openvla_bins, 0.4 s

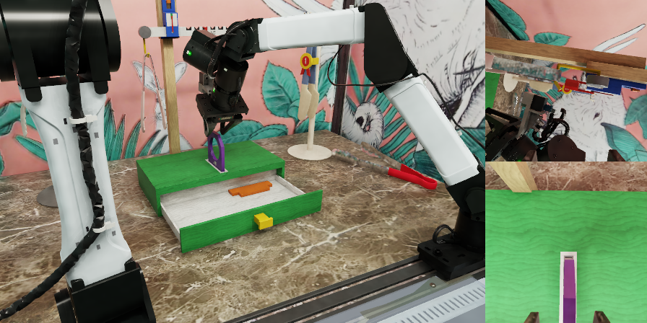R -64 -73 824, -25 62 75, 89 -16 43, 35. L -252 -231 680, 49 -15 86, 1 -98 -18, 48. Camera 410, 0 -92 -38

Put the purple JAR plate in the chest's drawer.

128 128 128 128 128 127 0 128 128 128 128 128 128 129
